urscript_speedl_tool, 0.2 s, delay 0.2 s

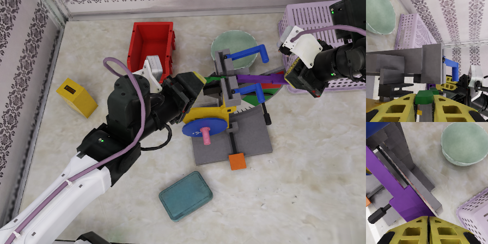R 150 646 387, -52 79 32, 53 1 85, 0. L -43 595 350, 67 33 66, 37 -92 8, 13. Camera 853, -12 91 41, 99 13 0

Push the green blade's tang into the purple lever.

speedl(in_tool([0.000, 0.000, 0.000, 0.01, 0.00, -0.02]), a=5) # right
rq_move(255) # right
speedl(in_tool([-0.001, -0.001, 0.002, 0.00, 0.00, 0.00]), a=5) # left
rq_move(255) # left
